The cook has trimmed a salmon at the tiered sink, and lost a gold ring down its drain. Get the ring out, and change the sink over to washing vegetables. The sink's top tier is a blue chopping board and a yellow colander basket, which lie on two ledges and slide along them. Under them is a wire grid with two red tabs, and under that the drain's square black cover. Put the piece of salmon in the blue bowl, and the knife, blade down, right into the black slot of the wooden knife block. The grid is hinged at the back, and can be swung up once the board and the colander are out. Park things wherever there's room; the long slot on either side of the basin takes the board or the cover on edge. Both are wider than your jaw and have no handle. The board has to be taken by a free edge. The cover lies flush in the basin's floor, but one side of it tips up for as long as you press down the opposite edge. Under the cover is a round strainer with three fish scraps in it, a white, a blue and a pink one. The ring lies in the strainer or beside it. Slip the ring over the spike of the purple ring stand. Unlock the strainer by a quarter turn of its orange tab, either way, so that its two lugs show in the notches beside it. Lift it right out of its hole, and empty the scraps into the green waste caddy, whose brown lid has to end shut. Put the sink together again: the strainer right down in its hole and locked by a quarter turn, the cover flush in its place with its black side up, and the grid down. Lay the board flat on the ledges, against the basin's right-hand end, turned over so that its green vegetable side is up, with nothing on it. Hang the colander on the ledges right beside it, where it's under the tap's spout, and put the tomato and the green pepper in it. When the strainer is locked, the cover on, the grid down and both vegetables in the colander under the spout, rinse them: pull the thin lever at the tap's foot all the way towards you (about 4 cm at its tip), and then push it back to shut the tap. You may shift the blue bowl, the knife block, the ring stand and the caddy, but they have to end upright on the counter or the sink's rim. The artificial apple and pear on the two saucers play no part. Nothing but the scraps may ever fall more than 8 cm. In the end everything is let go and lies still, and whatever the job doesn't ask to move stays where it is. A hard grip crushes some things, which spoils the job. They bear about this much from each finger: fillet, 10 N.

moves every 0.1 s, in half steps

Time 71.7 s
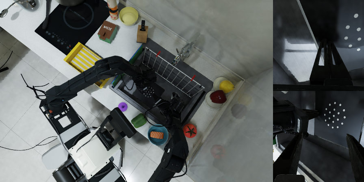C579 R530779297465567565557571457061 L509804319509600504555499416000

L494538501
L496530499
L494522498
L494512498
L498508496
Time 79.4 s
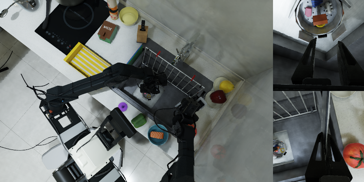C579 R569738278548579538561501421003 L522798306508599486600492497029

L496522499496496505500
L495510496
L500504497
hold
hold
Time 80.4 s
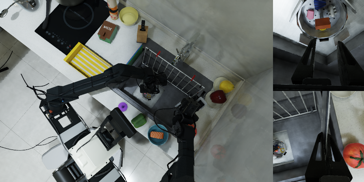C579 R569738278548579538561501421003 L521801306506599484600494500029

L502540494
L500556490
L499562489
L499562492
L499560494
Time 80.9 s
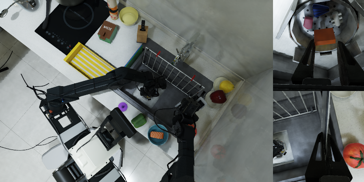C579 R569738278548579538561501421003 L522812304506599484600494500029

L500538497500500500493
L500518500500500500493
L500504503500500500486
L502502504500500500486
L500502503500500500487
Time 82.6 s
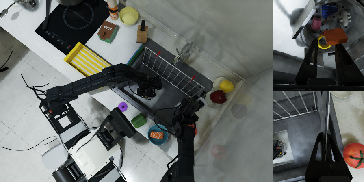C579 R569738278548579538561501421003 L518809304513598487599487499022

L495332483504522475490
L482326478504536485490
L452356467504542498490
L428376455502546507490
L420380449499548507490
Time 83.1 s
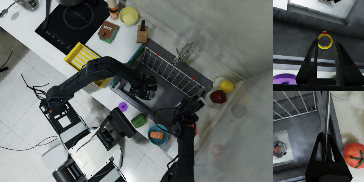C579 R569738278548579538561501421003 L506778296510599486592486465022

L419382451501546506490
L414402447499546507490
L412420443497546508490
L422454448498538509490
L431480452498530509490
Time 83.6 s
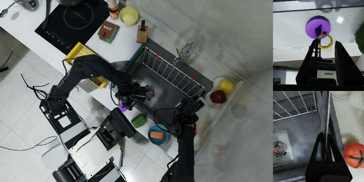C579 R569738278548579538561501421003 L485761284495599485575494434022

L460492470498518503490
L484494488497508500490
L500492497
L502492497
L502492497
L504494495
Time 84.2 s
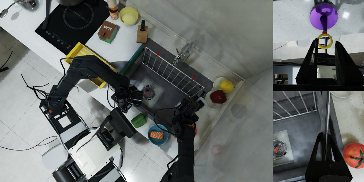C579 R569738278548579538561501421003 L481761282492599485571495429022

L502494497
L502496497
hold
hold
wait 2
L502518501
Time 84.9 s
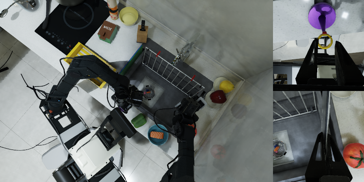C579 R569738278548579538561501421003 L482761281493599485570494429022

L505538504
L502558504
L496572505
L493566502
L493558502
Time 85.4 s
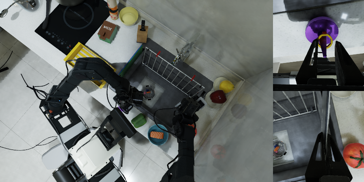C579 R569738278548579538561501421003 L483773281494599484570493429022

L494534501502500504515
L495518503502498504515
L495514503502498504510
L496508505
L498506503
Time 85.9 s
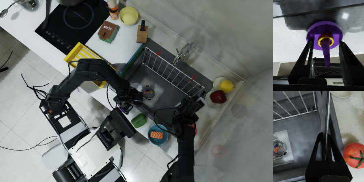C579 R569738278548579538561501421003 L482775281493599484570494429034

L498504503
L498504503
hold
hold
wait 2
L502464504
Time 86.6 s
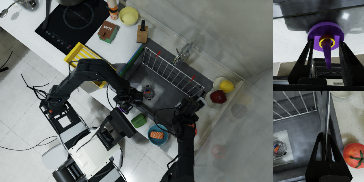C579 R569738278548579538561501421003 L482776281493599485570494429034

L502430507
L503414525507480488540
L500412538513462477540
L483428563518448471535
L476440578522440466517
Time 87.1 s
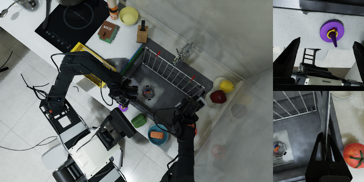C579 R569738278548579538561501421003 L480761291506600496588493452079

L468452592523436465507
L467456599521434463500
L463462604521432463500
L465464605524432463500
L463470604526432464500
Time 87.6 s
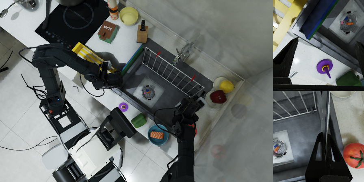C579 R569738278548579538561501421003 L472754316527592528595471506083

L465474602526434464500
L466478601526434464500
L467482599526434464500
L466486598527436466500
L463490598529436467500
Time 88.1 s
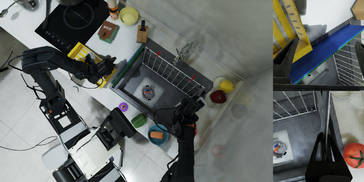C579 R569738278548579538561501421003 L465750341525572564565438544083

L464494597529436467500
L465502595529438467500
L464510594531440468500
L461516594531440468500
L465522585528448468500
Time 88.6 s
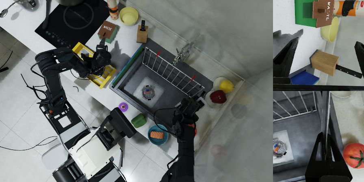C579 R569738278548579538561501421003 L456748366503546589511411545083

L469526578527454473500
L481522543513474487500
L496518515503494500500
L503504502
hold
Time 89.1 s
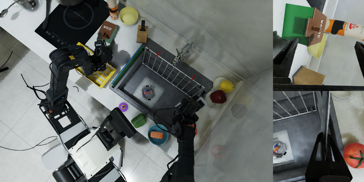C579 R569738278548579538561501421003 L453751374492537592496407537083

hold
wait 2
L498510524
L496520550500498500500
L491526562
L493528563
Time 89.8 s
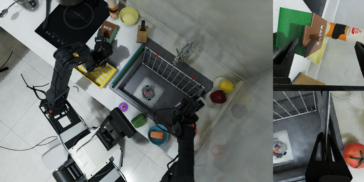C579 R569738278548579538561501421003 L452754382492538592495407537083

L494520539
L499510514
L503474505
L505442507
L513416523
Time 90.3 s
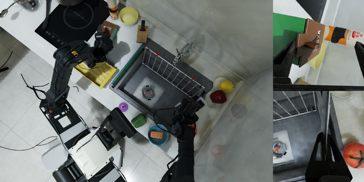C579 R569738278548579538561501421003 L452753386490539592497408539083

L518408535507500495500
L524406544517498495500
L527412547520500498500
L529430554521500499500
L530440562523500500500
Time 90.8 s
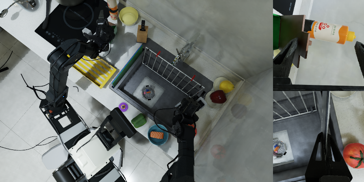C579 R569738278548579538561501421003 L458732397491527596498404527083

L528464561520498501500
L526484557516498500500
L526500551513500500500
L523504549512500502500
L512508530
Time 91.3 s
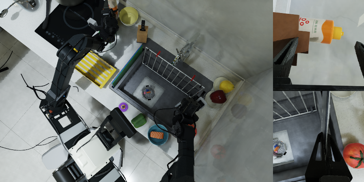C579 R569738278548579538561501421003 L464727410490514598498401514083

L506508512
L503504502
hold
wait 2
L503492467
L508488432
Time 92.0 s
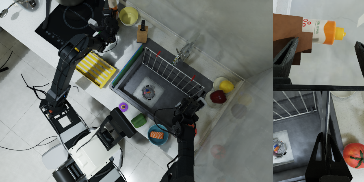C579 R569738278548579538561501421003 L464728409489514598499401514083

L523492411493512515493
L531490407486524530493
L539498409484534543486
L545502411482542552486
L551512413482546555486
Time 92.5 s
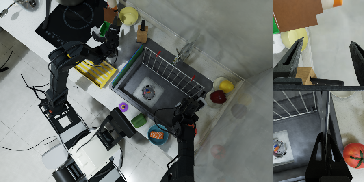C579 R569738278548579538561501421003 L473730386507526596541411521065

L554514413483546553486
L559520414486548553486
L560524412488550554486
L560530412490548554486
L560532415492550555486
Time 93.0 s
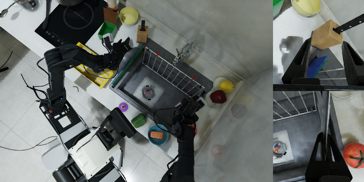C579 R569738278548579538561501421003 L487736365528544585585447500041

L559534416495550555486
L559540416495550555490
L557550415495552555495
L556554414495554555500
L554566413494558552500
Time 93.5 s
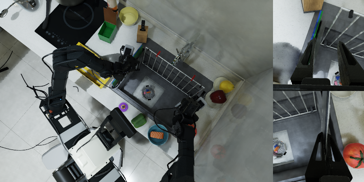C579 R569738278548579538561501421003 L501747345538562569590491458030

L554574413491560549500
L547594412485560547500
L545606411482560545500
L537622415479560542500
L532632415474558538500
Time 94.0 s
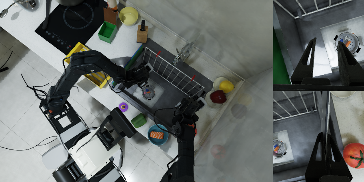C579 R569738278548579538561501421003 L513768324541584536554510416030

L523642423471552536500
L519646428471550533500
L511628445478542528500
L506612454484534523500
L501568473492518514500
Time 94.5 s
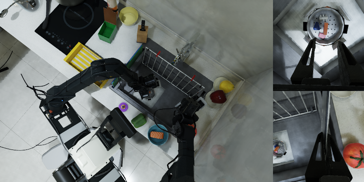C579 R569738278548579538561501421003 L518794310531595506518501402030

L496532489497504508500
L494508498
hold
hold
hold
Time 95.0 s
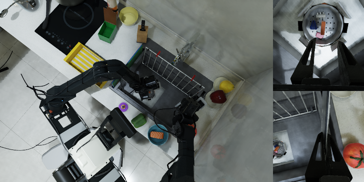C579 R569738278548579538561501421003 L518798308528596504516500401030

hold
hold
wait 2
L509526502
L517554504
L517578504
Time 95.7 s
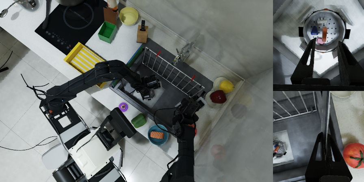C579 R569738278548579538561501421003 L521802310529596504517500401030

L514588498
L505560497499500502471
L499530494499502502471
L497510498500502500485
L500504500500500500494
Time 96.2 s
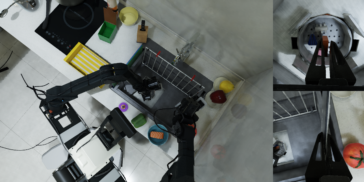C579 R569738278548579538561501421003 L522811309528596504516499401007

L500502500500500500494
L500502500500500500494
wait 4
L500502500500474500494
L499502502500448500494
L500502500502434501494
L499502502502430501494
L499502502503428502494
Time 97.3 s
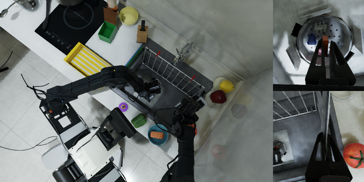C579 R569738278548579538561501421003 L522811310522596516564498423007

L499502502503428502494
L500504500503428502494
L500504500502428501494
L500504500501430498494
L498504499499428494494
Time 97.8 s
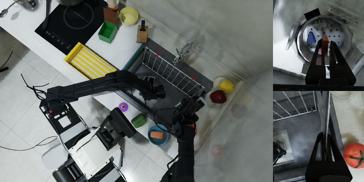C579 R569738278548579538561501421003 L521811310508596526598497482007

L500504500501436493494
L500504500501442493494
L500504500502468497494
L500506500502494501494
L500506500
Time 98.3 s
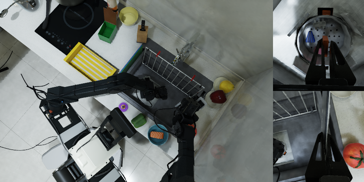C579 R569738278548579538561501421003 L521810310502596527599494513007

L500506500
L500506500
L500504500
L500504500
L502504501
L502504501
L500504500
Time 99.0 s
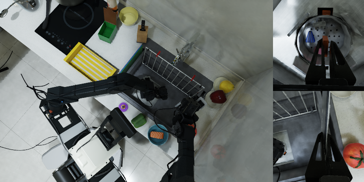C579 R569738278548579538561501421003 L521810310502596528599495513007

L502504501
L502504501
L500504500
L500504500501498498533
L502504501501498498533
L497500500499500502524
L498494499499500502506
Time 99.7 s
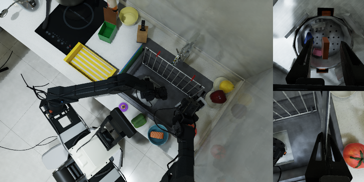C579 R569738278548579538561501421003 L521812310502596528599494514038

L502492501
L502494501
L501496498
L501496498506528499500
L501498498512556502500
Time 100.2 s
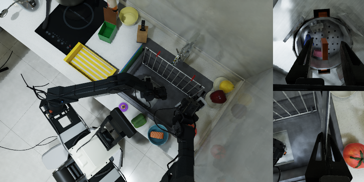C579 R569738278548579538561501421003 L521813310505595530600495500038

L499494502516576502500
L506488499517590498500
L504486498516592492500
L501486498514592488500
L499488502512592484500
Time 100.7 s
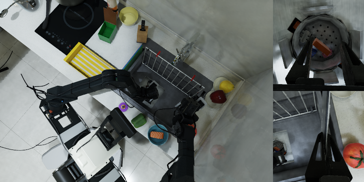C579 R569738278548579538561501421003 L523812308535590527564498423038

L497490508511590483500
L495492509510574485500
L497494508507560485500
L498496506503530492500
L498498509
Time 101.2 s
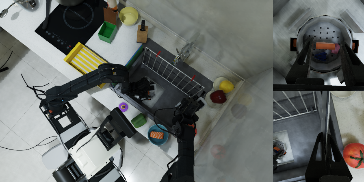C579 R569738278548579538561501421003 L522811309554584508516499401038

L503498502501500498462
L503498500501500498462
L501498498500500500477
L503498500500500500477
L502498501500500500477
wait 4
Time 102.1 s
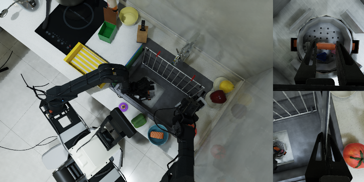C579 R569738278548579538561501421003 L522811309554584508516499401024

L500500500500496500490
L500500500500492500490
hold
hold
L500476500
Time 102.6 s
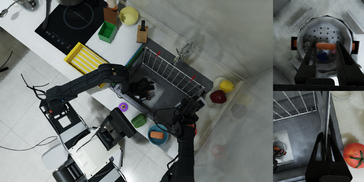C579 R569738278548579538561501421003 L522811309553584510519499402024

L499452502
L503432502
L505426504
L504414501
L504402498
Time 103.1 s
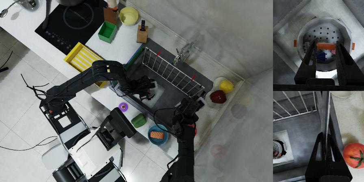C579 R569738278548579538561501421003 L522799310552585511519500402024

L497388510504508501490
L490382523511516506490
L479372545516522512490
L468364559519524515490
L457368576519522515490
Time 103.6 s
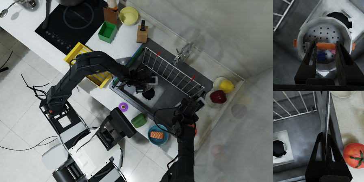C579 R569738278548579538561501421003 L515772317542590511499513401024

L450376585519520515490
L439390592520520516490
L434400593520520516490
L424416598522520520490
L422428601525520523490
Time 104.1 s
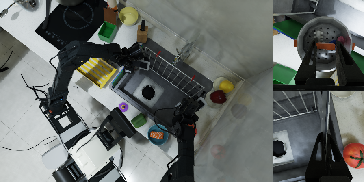C579 R569738278548579538561501421003 L498750340528594522472529408024

L415448604528518530490
L411462605527518534490
L407480607526516541490
L406490609526514544490
L406502604522514546490
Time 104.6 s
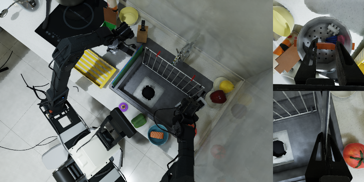C579 R569738278548579538561501421003 L476742367502591542444536425024

L402512604520512549490
L401520602516510551490
L402524601513508551490
L419522586508506542490
L434522570505504532490
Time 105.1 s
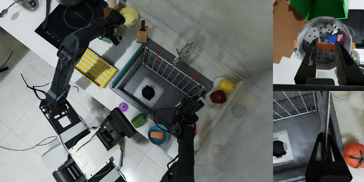C579 R569738278548579538561501421003 L454745390472580554424516437024

L465516541502502517490
L486510514
L498504503
hold
hold
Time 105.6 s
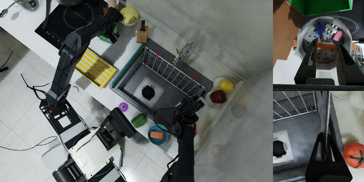C579 R569738278548579538561501421003 L451746393469578555423513437024

hold
hold
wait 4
L508504503517500511490
L516506505531500522490
L528516500533502526490
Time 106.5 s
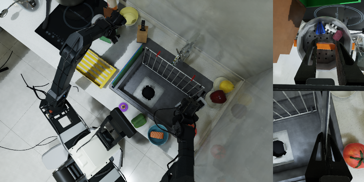C579 R569738278548579538561501421003 L451745395462567563423515438024

L528520500534502527490
L526522500533502526490
L522522497528502525490
L518518497524502522490
L515514494521502519490
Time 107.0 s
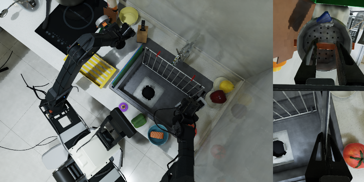C579 R569738278548579538561501421003 L456747396450536579420515442024

L512512494519500515490
L511510493519500515490
L509510492516502512490
L507512491512502507490
L505508491511500506490
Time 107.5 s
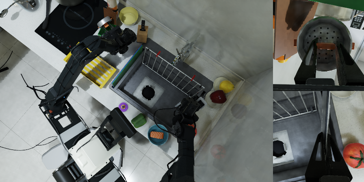C579 R569738278548579538561501421003 L458748396447516583418513445024

L503506492512500507490
L503506492509500507490
L502510491508500503490
L503510492506500505490
L503508492508500503490
